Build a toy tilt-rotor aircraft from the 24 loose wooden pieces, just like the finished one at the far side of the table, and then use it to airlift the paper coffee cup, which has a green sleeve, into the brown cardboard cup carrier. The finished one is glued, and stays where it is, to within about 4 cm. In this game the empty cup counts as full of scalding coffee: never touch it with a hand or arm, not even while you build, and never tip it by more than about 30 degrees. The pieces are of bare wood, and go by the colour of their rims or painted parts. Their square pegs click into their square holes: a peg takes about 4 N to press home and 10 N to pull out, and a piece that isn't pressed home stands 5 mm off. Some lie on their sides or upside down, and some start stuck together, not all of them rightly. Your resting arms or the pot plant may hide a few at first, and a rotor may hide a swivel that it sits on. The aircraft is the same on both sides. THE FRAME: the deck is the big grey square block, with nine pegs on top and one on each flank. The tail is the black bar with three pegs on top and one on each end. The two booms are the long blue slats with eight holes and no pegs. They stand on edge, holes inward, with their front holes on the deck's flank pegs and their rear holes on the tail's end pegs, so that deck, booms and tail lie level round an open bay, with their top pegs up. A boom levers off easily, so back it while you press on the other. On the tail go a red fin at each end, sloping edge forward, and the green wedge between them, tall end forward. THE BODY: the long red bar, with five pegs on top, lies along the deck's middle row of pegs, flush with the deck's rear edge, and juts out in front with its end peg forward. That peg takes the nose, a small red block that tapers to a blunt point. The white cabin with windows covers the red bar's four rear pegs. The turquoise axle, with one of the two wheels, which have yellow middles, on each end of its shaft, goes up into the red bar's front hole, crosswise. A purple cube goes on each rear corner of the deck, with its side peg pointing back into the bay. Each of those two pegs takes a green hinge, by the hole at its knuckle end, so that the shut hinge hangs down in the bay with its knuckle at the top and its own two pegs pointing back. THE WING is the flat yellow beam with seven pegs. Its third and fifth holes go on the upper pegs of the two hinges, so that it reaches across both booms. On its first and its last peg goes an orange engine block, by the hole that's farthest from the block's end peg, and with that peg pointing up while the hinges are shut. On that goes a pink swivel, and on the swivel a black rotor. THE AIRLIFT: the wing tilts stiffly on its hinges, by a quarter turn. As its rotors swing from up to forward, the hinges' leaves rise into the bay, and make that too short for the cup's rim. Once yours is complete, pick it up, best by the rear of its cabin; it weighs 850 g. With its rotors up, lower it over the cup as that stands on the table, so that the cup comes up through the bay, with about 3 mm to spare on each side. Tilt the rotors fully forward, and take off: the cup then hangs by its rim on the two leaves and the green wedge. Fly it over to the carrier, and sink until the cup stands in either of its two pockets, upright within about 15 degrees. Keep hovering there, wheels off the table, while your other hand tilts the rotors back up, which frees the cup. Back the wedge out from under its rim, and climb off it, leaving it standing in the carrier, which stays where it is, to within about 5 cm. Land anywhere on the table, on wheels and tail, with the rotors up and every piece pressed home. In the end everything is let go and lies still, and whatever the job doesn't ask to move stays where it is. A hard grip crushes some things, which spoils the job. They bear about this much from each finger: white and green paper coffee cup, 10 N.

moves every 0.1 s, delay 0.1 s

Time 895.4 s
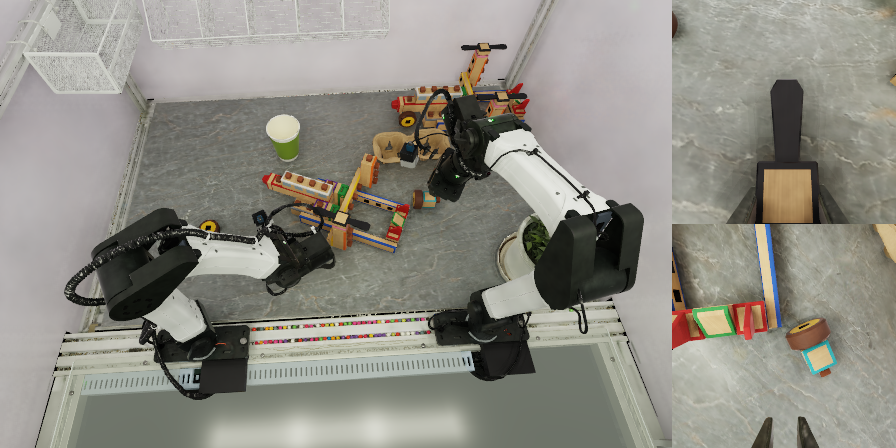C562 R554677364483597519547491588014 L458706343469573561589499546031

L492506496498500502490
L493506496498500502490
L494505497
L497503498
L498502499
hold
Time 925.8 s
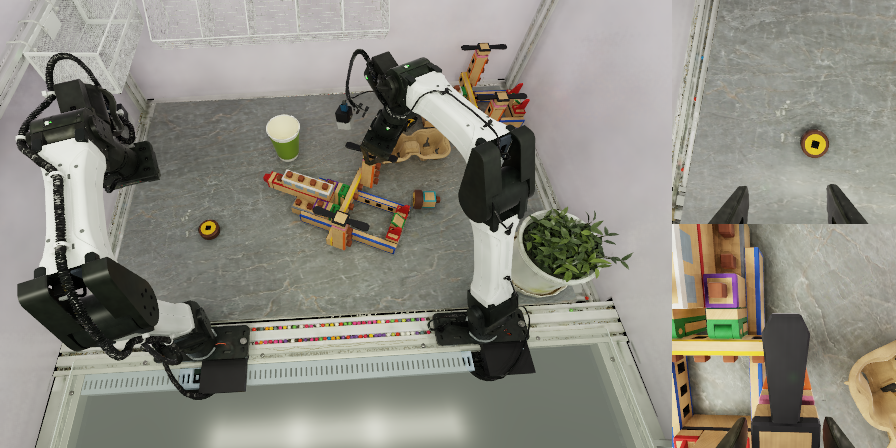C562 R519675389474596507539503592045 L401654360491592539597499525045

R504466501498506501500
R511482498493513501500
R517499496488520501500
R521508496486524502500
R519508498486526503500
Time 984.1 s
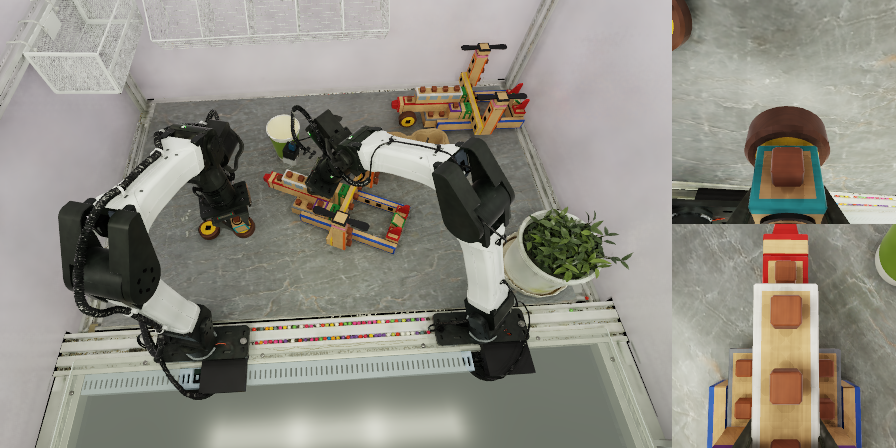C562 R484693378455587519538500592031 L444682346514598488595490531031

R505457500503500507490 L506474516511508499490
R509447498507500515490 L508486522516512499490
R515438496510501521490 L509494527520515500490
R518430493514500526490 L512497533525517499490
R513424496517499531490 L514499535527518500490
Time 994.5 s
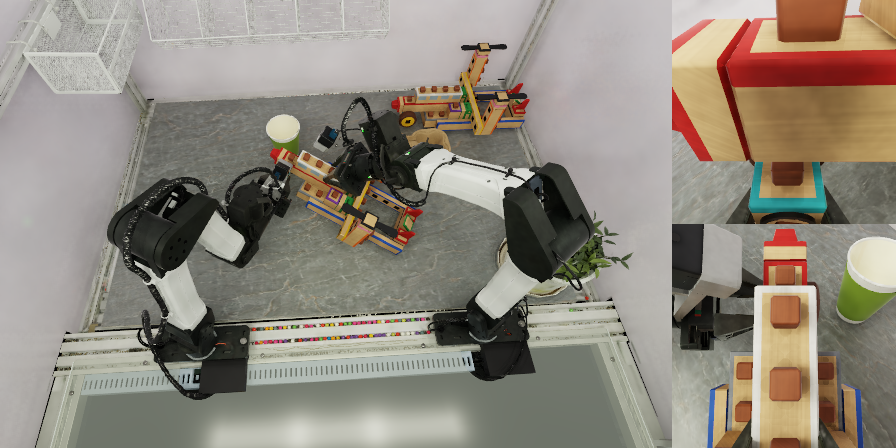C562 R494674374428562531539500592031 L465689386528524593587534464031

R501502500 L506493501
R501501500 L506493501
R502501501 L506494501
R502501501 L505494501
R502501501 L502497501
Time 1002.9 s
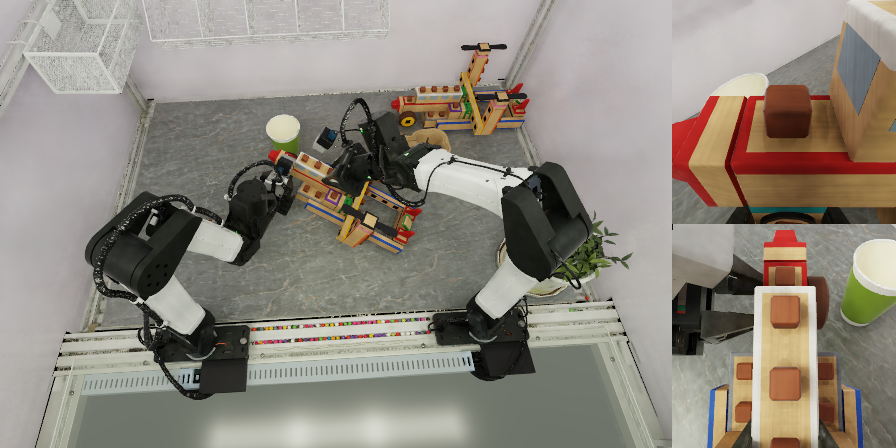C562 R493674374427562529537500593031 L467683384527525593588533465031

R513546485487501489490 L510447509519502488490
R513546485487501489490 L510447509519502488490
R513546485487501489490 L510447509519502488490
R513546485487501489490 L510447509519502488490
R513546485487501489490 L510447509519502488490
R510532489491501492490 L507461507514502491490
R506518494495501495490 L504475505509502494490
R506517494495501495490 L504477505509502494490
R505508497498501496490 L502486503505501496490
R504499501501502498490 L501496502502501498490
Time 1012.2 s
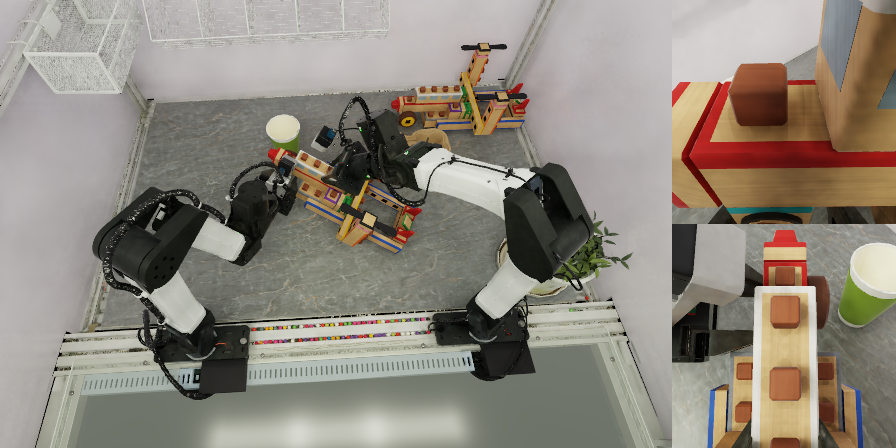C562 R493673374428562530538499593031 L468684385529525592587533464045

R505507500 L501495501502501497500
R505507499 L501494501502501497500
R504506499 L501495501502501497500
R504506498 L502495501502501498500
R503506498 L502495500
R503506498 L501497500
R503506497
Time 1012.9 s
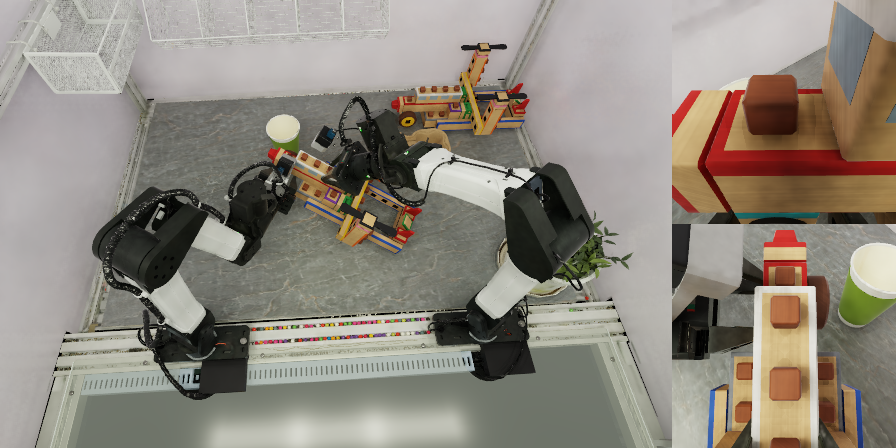C562 R493673374428562530538499593031 L468683385529523593588532464045

R503506498
R503506498
R502505498
R502504498
R502503499
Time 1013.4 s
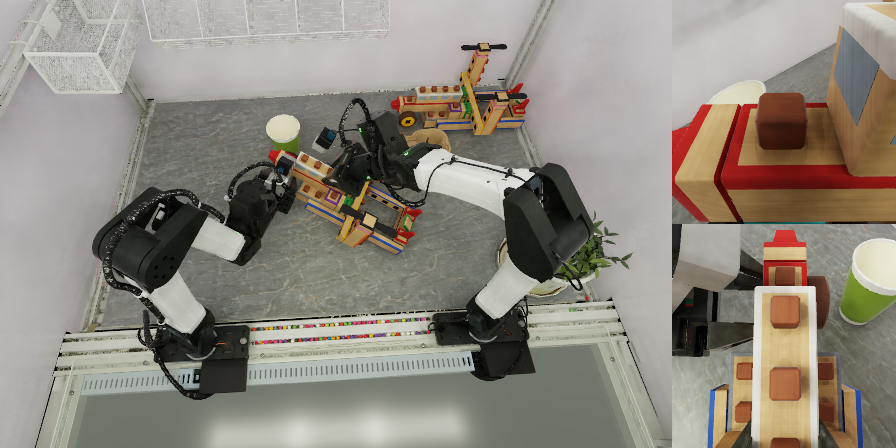C562 R493674373428563530538499593031 L468683385530522593588532464045

R501502499
hold
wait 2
L498498490
L496494479
L492490467
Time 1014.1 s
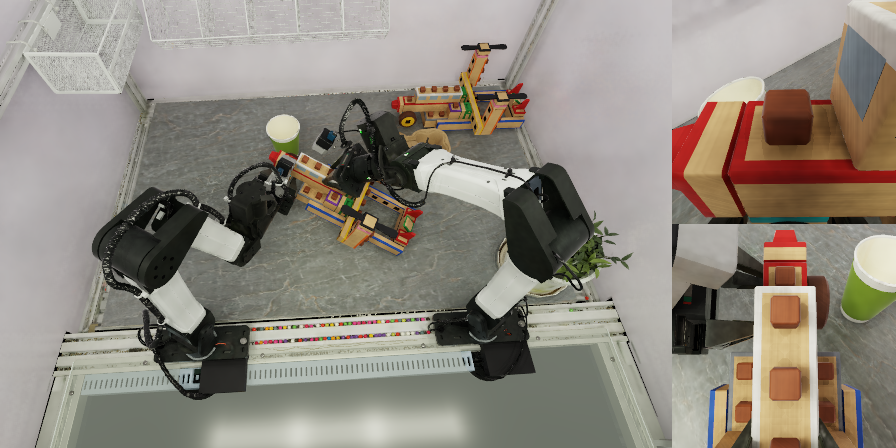C562 R493674373428563529538500593031 L467684382530524593588532464045

L489485462
L491489465
L488494466498500502500
L487498466496499504500
L486501479492498510500
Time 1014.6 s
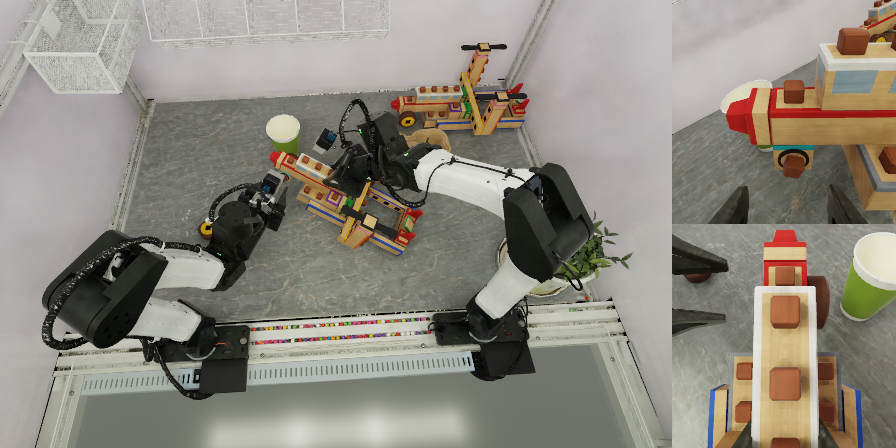C562 R493674373429564530538500592031 L462674367531518593588531465045

L488504495488496515500
L488510510482495521500
L489509516480496524500
L483508516479496526510
L480511512478497527510
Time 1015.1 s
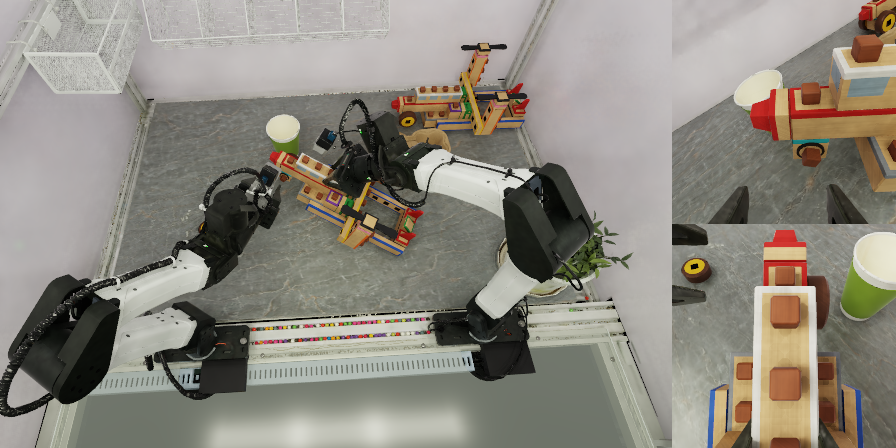C562 R493674373429564530538500592031 L459671371523534591585538464049

L478516508476498528513
L476520505474499528508
L474519501473500526512
L472517499473501525509
L472515495473502523510
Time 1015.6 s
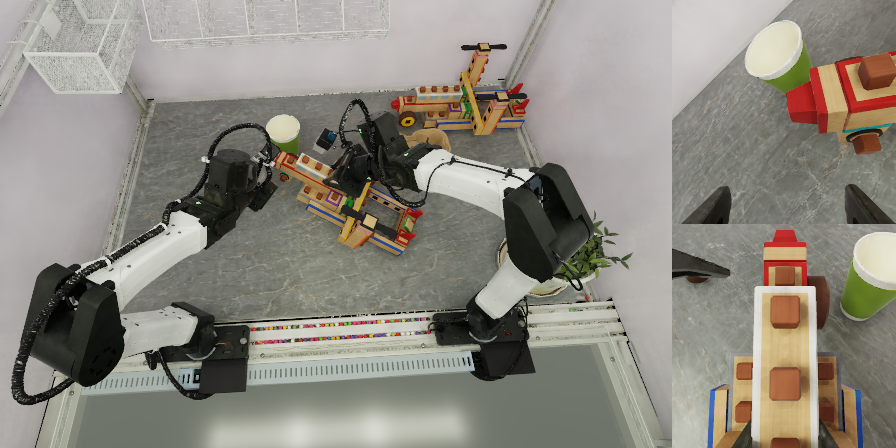C562 R493674373429564530538500592031 L450672377506563578575549455071

L472515492472503522506
L472514488471504521500
L472513486470504520500
L471512482469505518500
L470512479468505517500
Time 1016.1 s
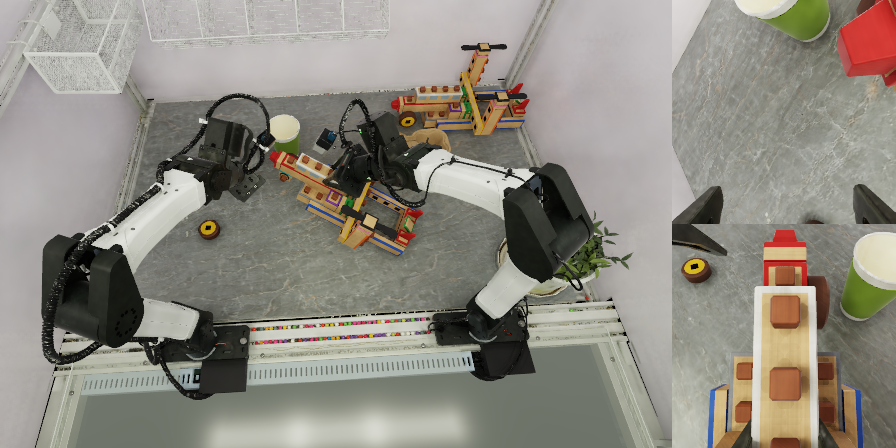C562 R493674373429564530538500592031 L441674378493581558566547442075

L469513474467505515500
L470513472467506514500
L470515469466506512500
L471516467465506511500
L472523465465506509500
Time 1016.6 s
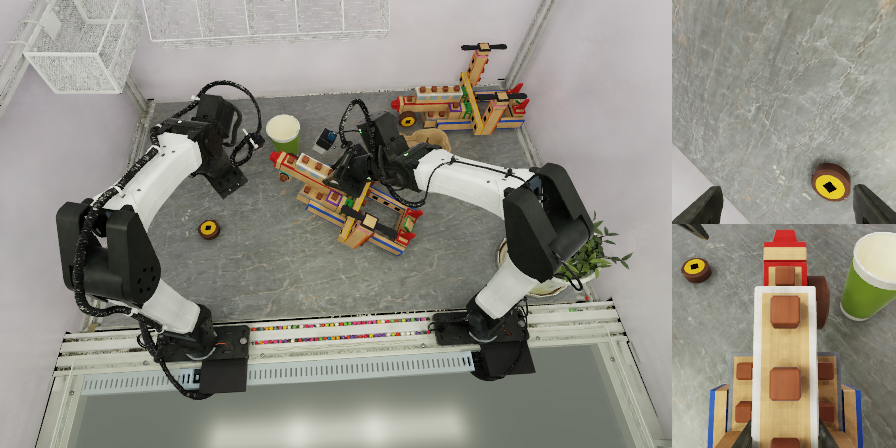C562 R493674373429564530538500592031 L430678375483594529560534428075

L473529464464507507500
L476535463467506505500
L481533466471506504500
L486528469476506502500
L489524471479505502500
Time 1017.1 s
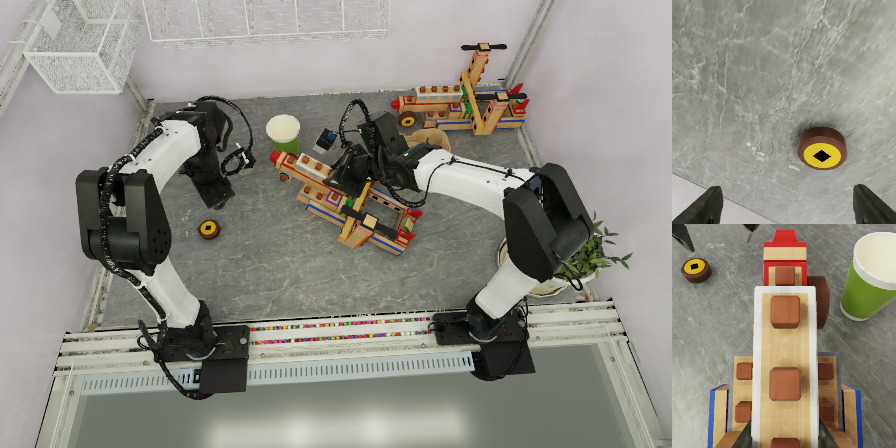C562 R493674373429564530538500592031 L421690369479598502557514419075

L492519472482505501500
L493517473484504501500
L495515475486504501500
L495515478487503501500
L495515479488503501500
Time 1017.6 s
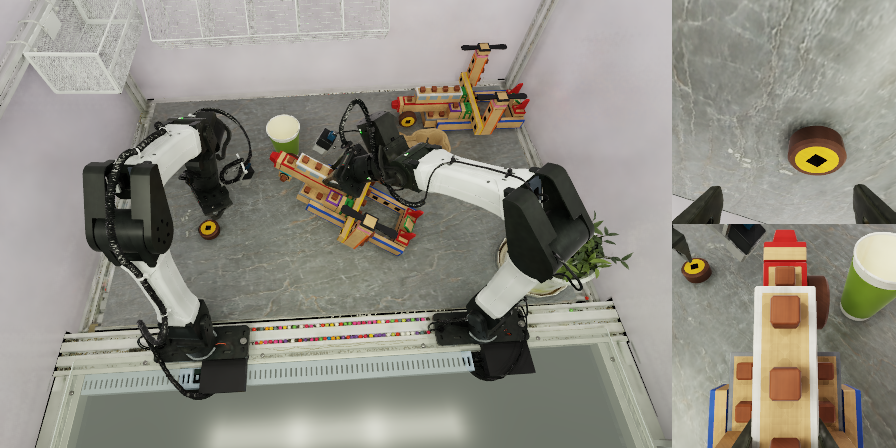C562 R493674373429564530538500592031 L419696366479598495556507417075

L495513480489503501500
L495512479489503501500
L496511480489503501500
L496511480489502501500
L497509480489502501500
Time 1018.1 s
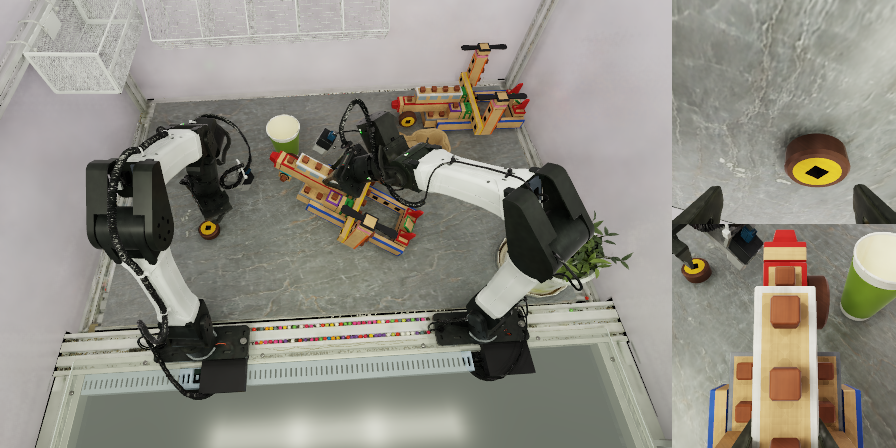C562 R493674373429564530538500592031 L418700365479598493555506417075

L497506480489502501500
L498504480489502501500
L498504480489502501500
L498504480489502501500
L498503480489502501500
L498502481490502501500
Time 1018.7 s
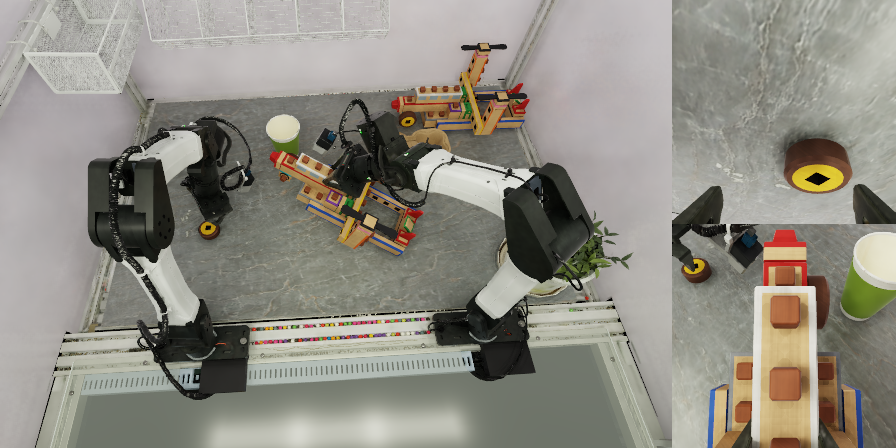C562 R493674373429564530538500592031 L418701365479597491555504417075

L498500483492502501500
L498499487494501500500
L498499490495501500500
L499499495
hold
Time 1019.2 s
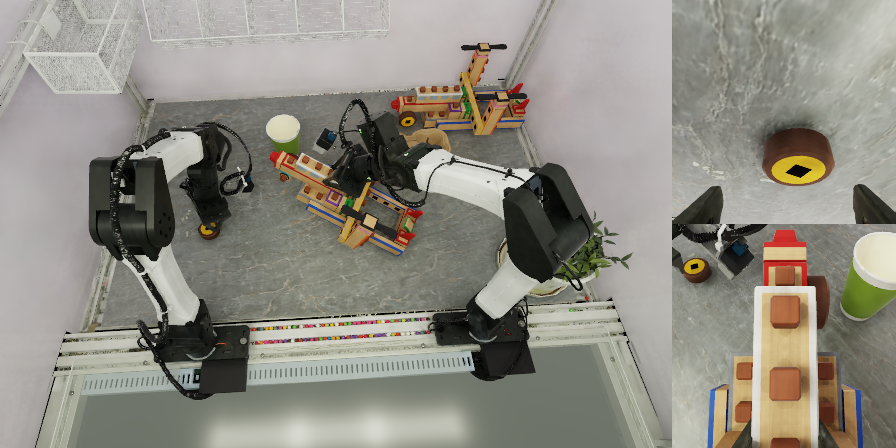C562 R493674373429564530538500592031 L418702360479597484554498416075

hold
L500500502
L500500502
L500500502
L500500502
L500500502
L500500502
L500499502
L500499502
L500499502
L500499502
L501499502
L501500502
L499503498502499500500
L498506493503498500500
L498508493502498500500
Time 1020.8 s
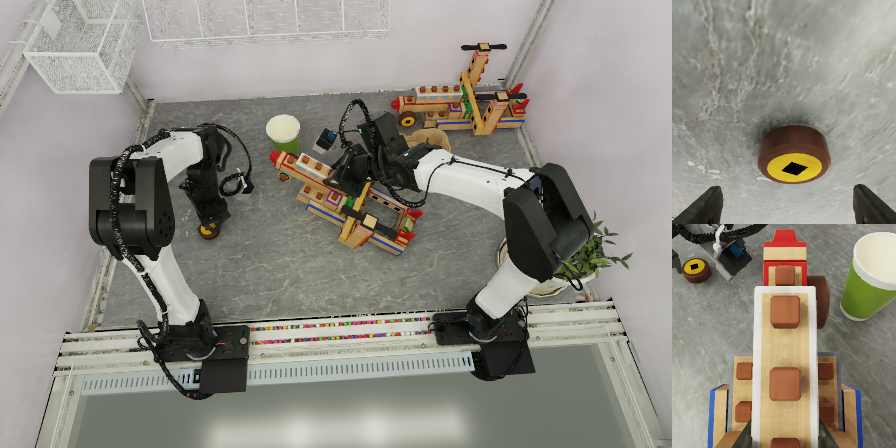C562 R493674373429564530538500592031 L417703359479596483554497416075

L498505494
L498503500504499500500
L498506499504499500500
L498505497
L498505498
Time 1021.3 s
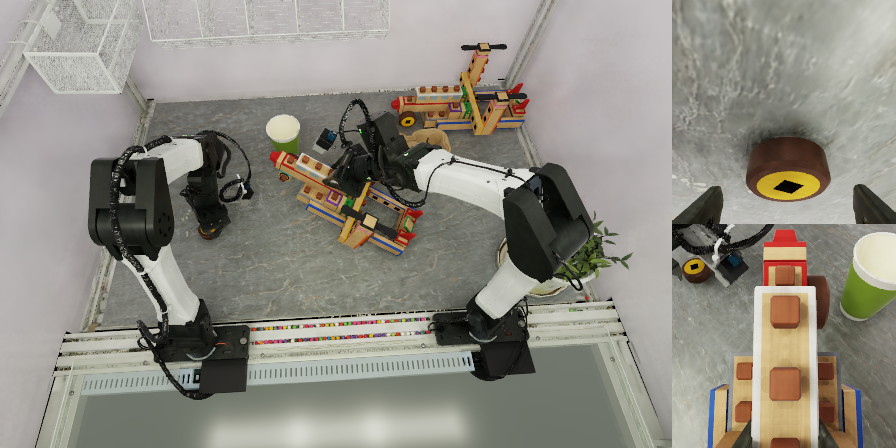C562 R493674373429564530538500592031 L417706358479596483554497416075

L498505499
L498506498
L498506498
L498506498
L498507498
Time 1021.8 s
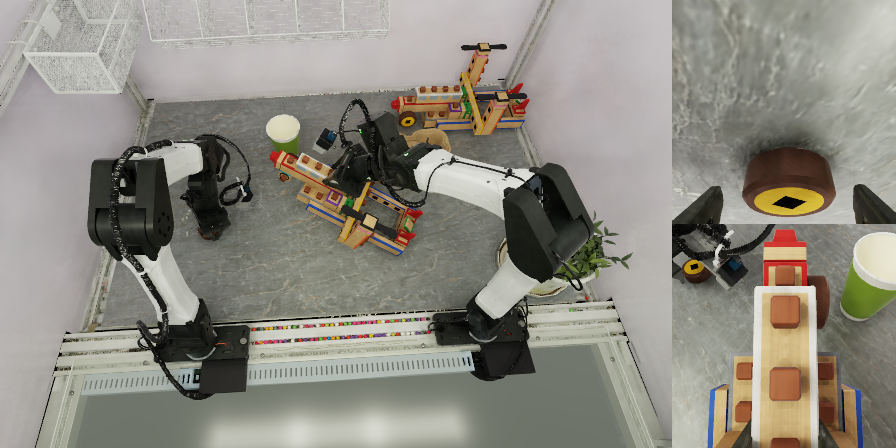C562 R493674373429564530538500592031 L416709358479597485555499416075

L498506497
L499504497
L499503496
L499503496
L499503495
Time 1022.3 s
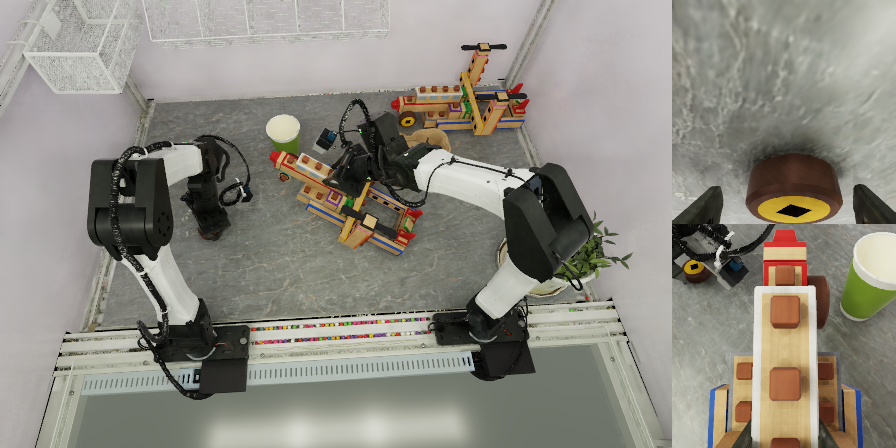C562 R493674373429564530538500592031 L416709358479597486555500416075

L500503496
L500502496
hold
hold
hold
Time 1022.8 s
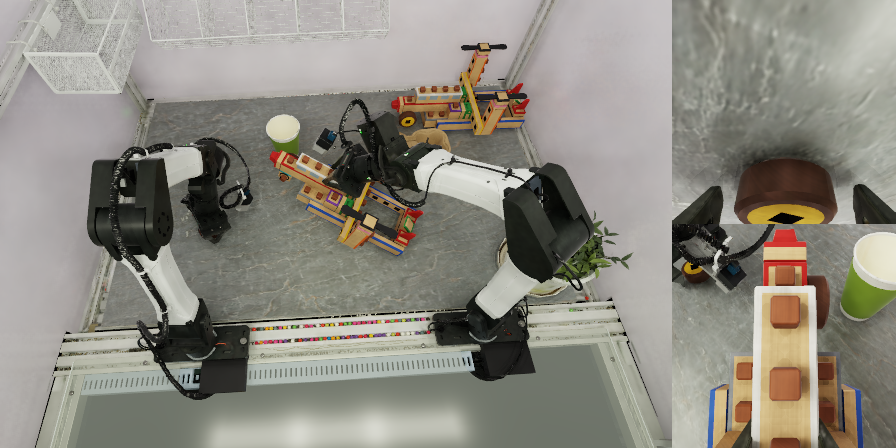C562 R493674373429564530538500592031 L416710357479597485555499416075

L500498501
L500498501
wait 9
L500499500500500500460
L500500500500500500460
L500500500500500500460
L500500500500500500460
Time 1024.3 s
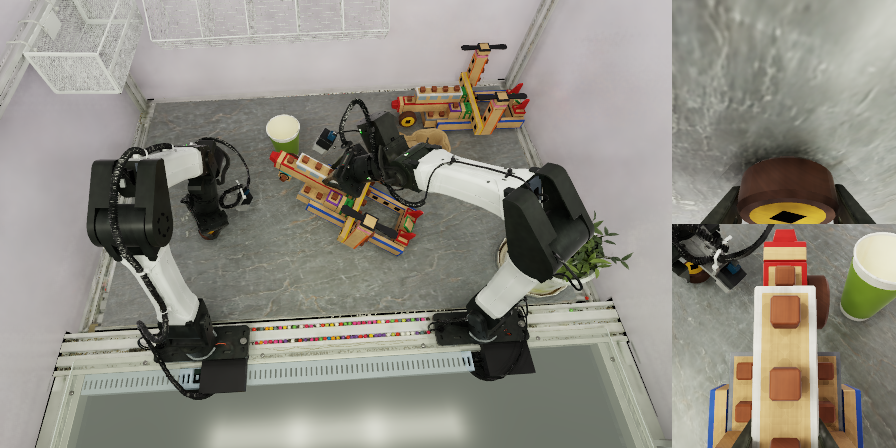C562 R493674373429564530538500592031 L416710357479597486555500416051

L500500500500500500460
L500500500499500500460
L502494492
L503488485500501500490
L506479477503500500490
L508475471505499500490
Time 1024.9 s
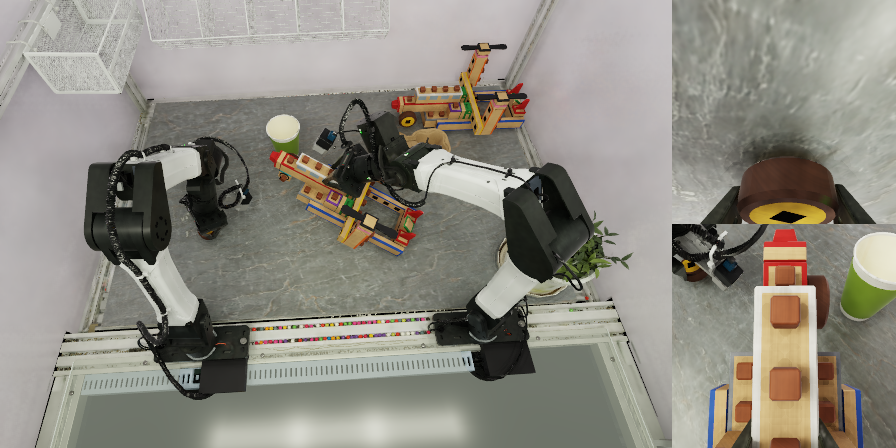C562 R493674373429564530538500592031 L416705354479597490555503416051

L514481484511498499490
L518489499516496499490
L521495512520495497490
L522497521523494496490
L523493526525493494490
